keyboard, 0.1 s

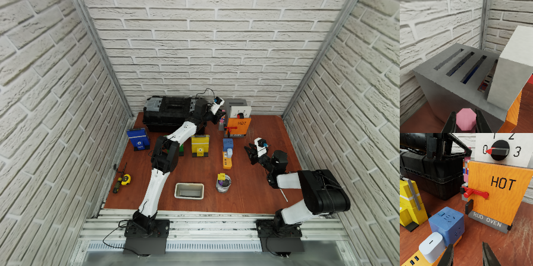R 272 740 489, -53 15 84, 84 -1 54, 29. L 141 676 692, 82 24 52, 53 0 -85, 18. Camera 885, 1 78 62, 100 -1 0

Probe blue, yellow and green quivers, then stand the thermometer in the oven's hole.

L> f3 x13
